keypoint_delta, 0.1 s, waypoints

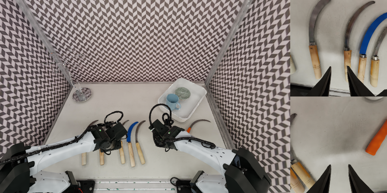R 104 730 259, 4 95 31, 99 0 -15, 38. L -184 728 241, -4 97 25, 98 -1 22, 38. Camera 798, -1 78 63, 100 1 0

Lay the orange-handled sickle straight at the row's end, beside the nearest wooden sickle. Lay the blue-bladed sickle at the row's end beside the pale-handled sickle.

R543509519519497516522495493 L535506495496502499489499490
